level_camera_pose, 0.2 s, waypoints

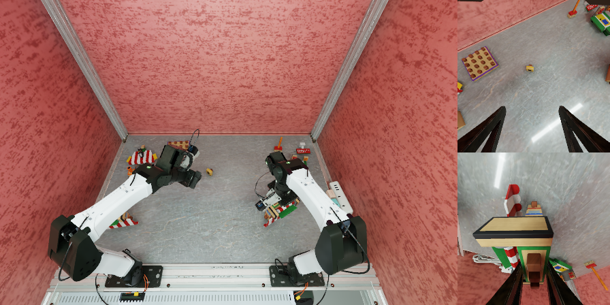R 221 756 374, 15 99 8, -52 1 86, 31. L -145 700 463, 32 77 56, 86 2 -52, 82. Camera 893, 1 77 63, 100 -1 0
R555689344515599508448501586031 L464675366532577556586502448082

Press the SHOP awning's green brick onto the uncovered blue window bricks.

R555690344515599508447501585017
